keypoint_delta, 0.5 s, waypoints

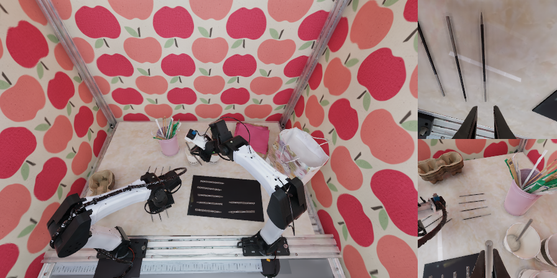R -63 654 454, -76 61 22, 27 -1 96, 7. L -191 836 262, 1 100 -2, 91 0 41, 18. Camera 890, 1 78 63, 100 -1 0

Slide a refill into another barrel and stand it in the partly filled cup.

R493490515498489530499490514 L500511500491500531484500524
